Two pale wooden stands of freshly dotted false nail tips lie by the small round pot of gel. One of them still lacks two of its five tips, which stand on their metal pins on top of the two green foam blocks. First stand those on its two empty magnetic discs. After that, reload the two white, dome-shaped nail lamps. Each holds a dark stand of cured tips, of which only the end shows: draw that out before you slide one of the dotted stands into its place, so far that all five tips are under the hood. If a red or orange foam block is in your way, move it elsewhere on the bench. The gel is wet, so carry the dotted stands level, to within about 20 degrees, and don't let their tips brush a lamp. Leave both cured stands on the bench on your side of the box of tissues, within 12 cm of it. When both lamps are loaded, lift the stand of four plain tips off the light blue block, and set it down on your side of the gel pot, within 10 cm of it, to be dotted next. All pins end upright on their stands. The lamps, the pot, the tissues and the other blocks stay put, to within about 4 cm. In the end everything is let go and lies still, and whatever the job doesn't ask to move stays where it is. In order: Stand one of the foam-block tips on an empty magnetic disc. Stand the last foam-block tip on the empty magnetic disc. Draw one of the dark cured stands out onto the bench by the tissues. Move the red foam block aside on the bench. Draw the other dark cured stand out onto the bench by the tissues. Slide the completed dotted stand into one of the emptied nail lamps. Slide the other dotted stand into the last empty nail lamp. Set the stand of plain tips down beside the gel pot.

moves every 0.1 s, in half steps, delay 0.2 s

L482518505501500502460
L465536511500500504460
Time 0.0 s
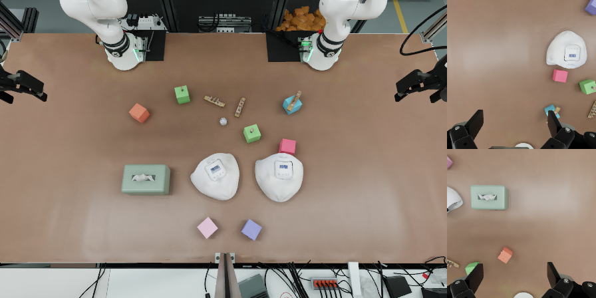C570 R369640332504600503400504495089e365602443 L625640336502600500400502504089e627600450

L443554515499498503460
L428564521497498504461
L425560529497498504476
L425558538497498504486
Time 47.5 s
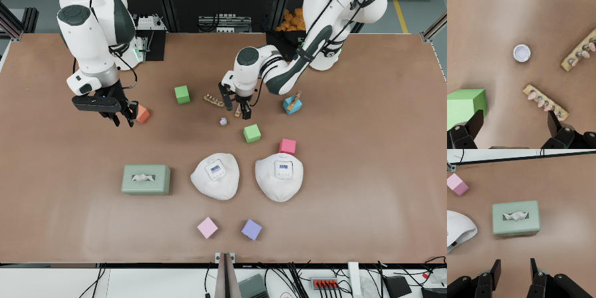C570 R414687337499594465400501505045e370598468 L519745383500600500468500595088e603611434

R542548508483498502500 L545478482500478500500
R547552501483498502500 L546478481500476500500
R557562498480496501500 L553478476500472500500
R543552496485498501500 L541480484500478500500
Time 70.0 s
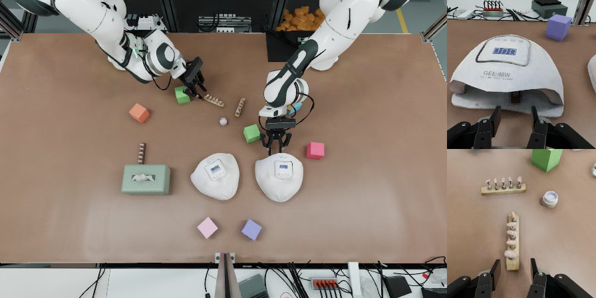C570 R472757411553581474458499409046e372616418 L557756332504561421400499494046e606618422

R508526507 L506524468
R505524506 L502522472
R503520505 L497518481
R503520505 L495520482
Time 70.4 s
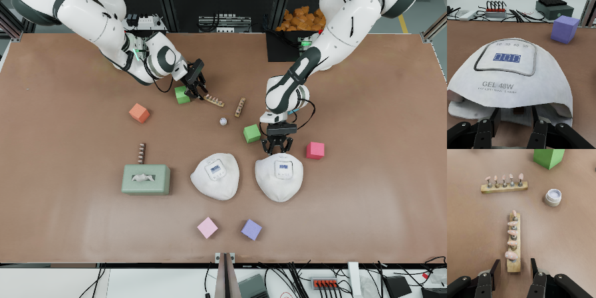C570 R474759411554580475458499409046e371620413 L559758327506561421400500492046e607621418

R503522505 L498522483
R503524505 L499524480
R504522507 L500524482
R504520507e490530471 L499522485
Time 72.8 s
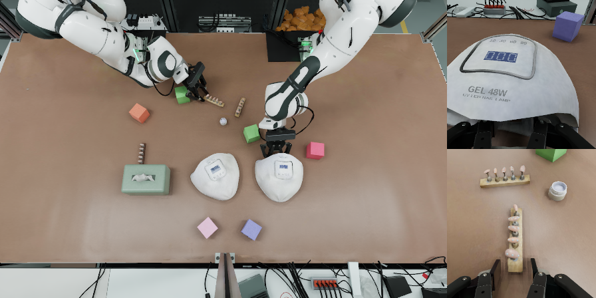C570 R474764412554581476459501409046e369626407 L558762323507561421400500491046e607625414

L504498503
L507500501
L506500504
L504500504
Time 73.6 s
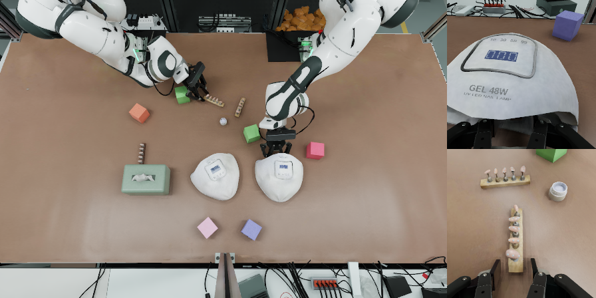C570 R474764412554581476459501409046e369626407 L558762323507562422400500491046e608625414

hold
hold
hold
R497500504
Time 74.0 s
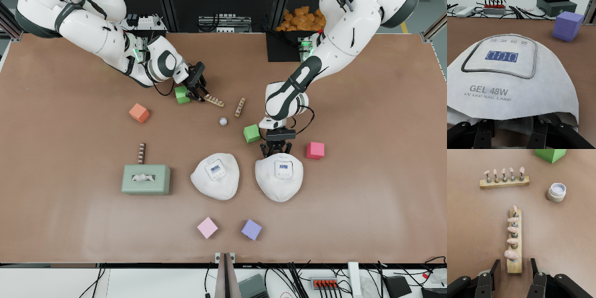C570 R474763411554581476459500409046e369625408 L558761323507561421400500491046e608625414

hold
hold
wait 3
L500500500500500500460
L500500500500500500460
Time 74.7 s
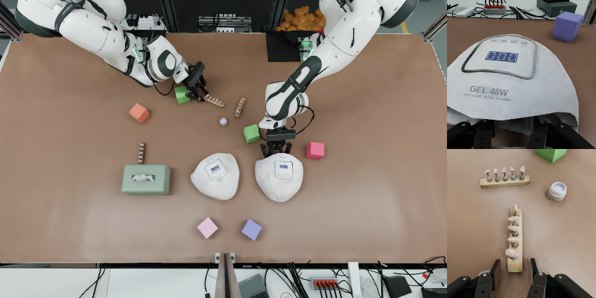C570 R474763412554581476459500409046e370625408 L558761323507561421400500491046e608625414

L500500500500500500460
L500500500500500500472
L500500500500500500483
L500500500500500500483
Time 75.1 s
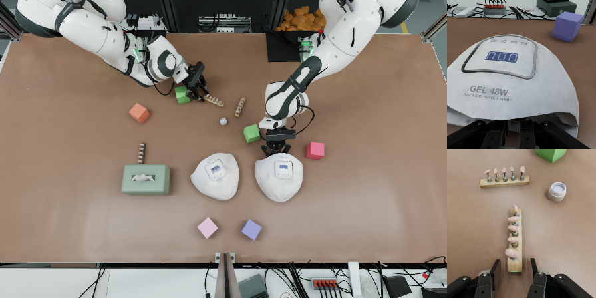C570 R474763412554581476459500409046e369625408 L558761323507561421400500491017e608625414

L500500500500500500483
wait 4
L502492526
L502486553
L507484580
L512480599
L517478605
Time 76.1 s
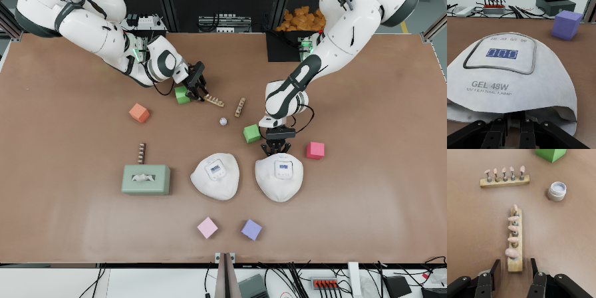C570 R474763412554581476459501409046e369625408 L558761326507562421400501492017e608624415

L520476606
L519474605497494504490
L519474605497494504490e506454557
L516476580497494504490e508464543
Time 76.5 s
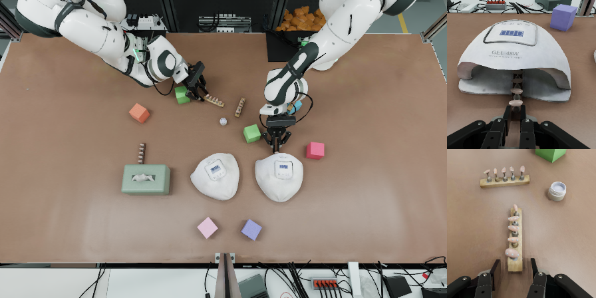C570 R474763412554581476459501409046e369625408 L560760340506562422400501494017e608618421

L498464571497502504490
L482454563499506503490
L471448562499510503490
L437430548499520503490
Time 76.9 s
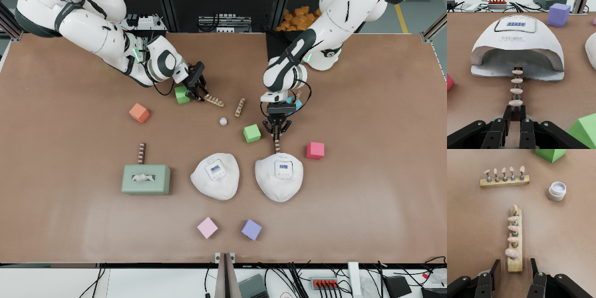C570 R474763412554581476459501409046e369625408 L560758353504562421400502496017e609613427

L407416533502532504490
L395418517502534504490
L394426504501532502490
L394438495501530502490
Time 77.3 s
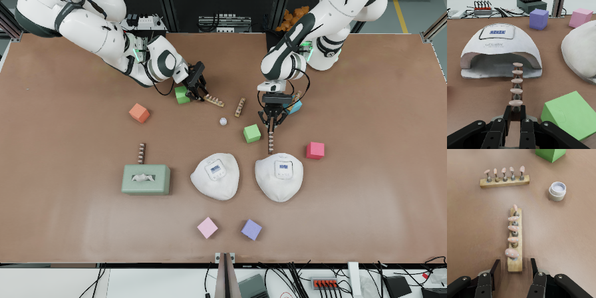C570 R474763412554581476459501409046e369625408 L551750360495561421400501507017e609609434

L416460493502522504490
L411470491503522505490
L404474488503524505490
L390474486504526504490
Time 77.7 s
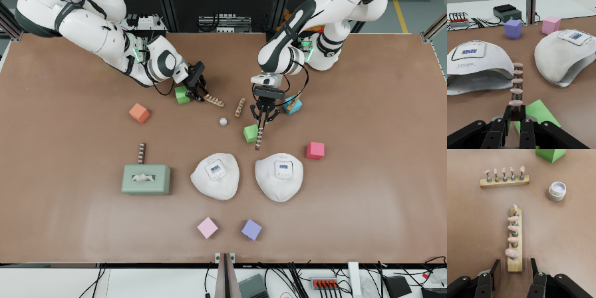C570 R474763412554581476459501409046e369625408 L539741360485561422402502521017e610606439

L406482487504520504490
L401490485504520504490
L393500484506520504490
L381504482508524503490
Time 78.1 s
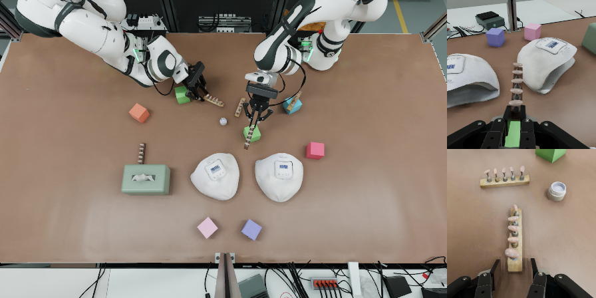C570 R474763412554581476459501409046e369625408 L529736358477560423405502530017e609607439

L397510483508520503490
L394512482509520504490
L391512479509520504490
L380508480507522505490
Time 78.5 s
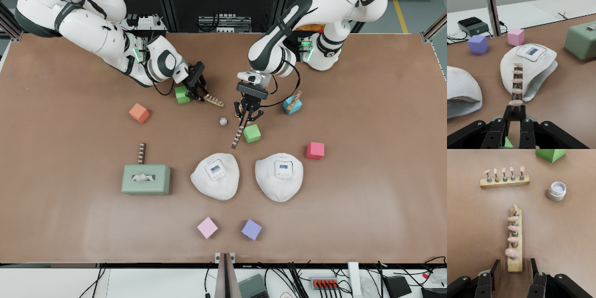C570 R474763412554581476459501409046e369625408 L517733357470560426408503539017e607609436

L396510481506518504490
L393514480506520504490e479554432
L391520479506520504490e475560428
L381520477509522504490
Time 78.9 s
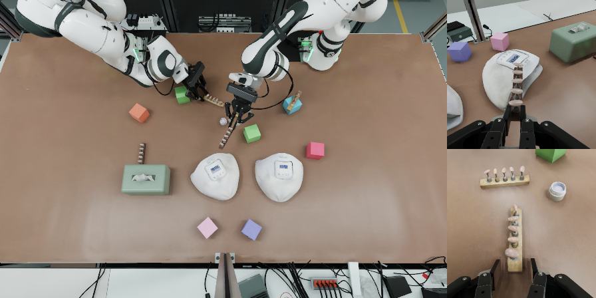C570 R474763412554581476459501409046e369625408 L506732355464560428412503547017e605612431

L402522478509518504490
L400528474509518504490
L394534473509518504490
L382536475507522505490
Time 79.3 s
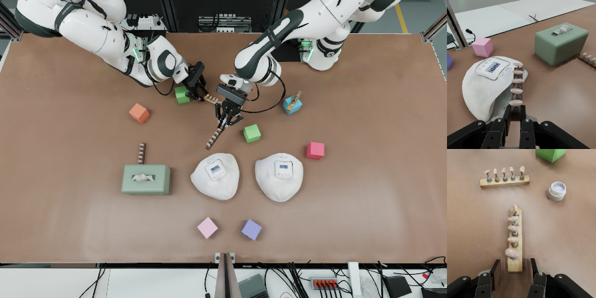C570 R474763412554581476459501409046e369625408 L494731353458560432416504555017e602618424

L399536477507518505490
L400546474506516504490
L399554473506516504490
L391558470506518504490
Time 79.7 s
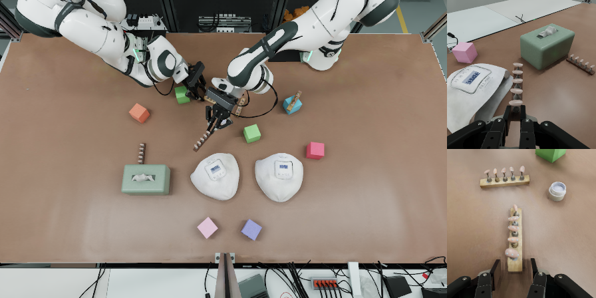C570 R474763412554581476459501409046e369625408 L482733350453560436421503561017e599625418

L409552474506516504490
L408560473508514503490
L409566470508514503490
L401572469508516503490
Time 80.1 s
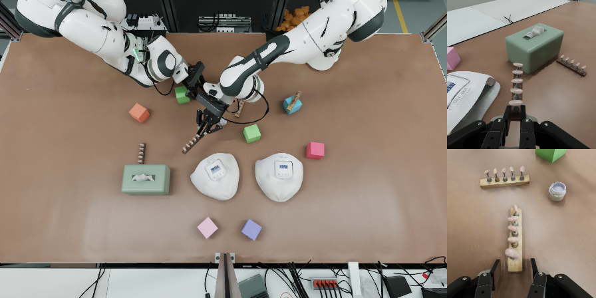C570 R474763412554581476459501409046e369625408 L471737347448560440426503567017e594634413

L415564474506512504490
L413570474506512504490
L409572474506512504490
L403572473506514504490
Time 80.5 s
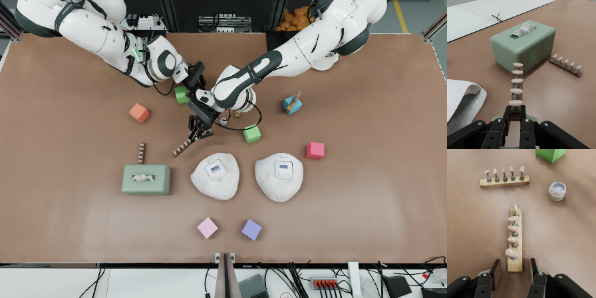C570 R474763412554581476459501409046e369625408 L461742344445561443430503572017e589645409

L416566475504512504490
L426568477504510504490
L437568482504508504490
L445562485504508504490
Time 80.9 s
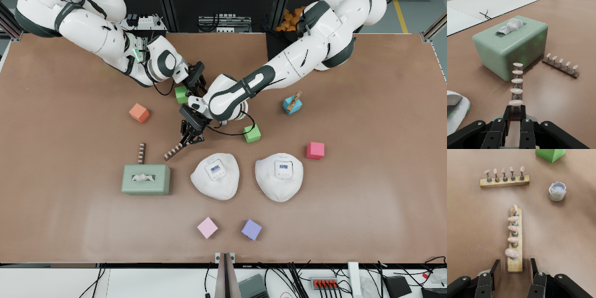C570 R474763412554581476459501409046e369625408 L452749341442562447434503575017e583657407

L451556487503508505490
L456550489503506505490
L465540493503504505490
L471538497503504505490
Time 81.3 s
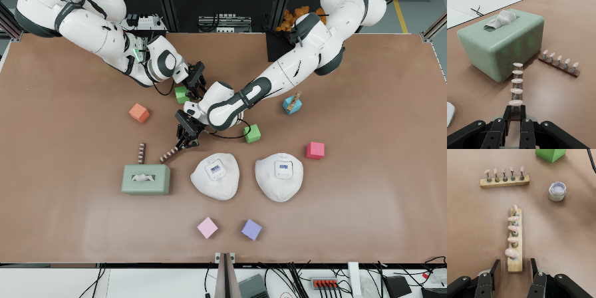C570 R474763412554581476459501409046e369625408 L446755339441562449437503578017e579667407

L475538499503502505490
L479538502504502504490
L481542503504502504490
L481544503504502504490
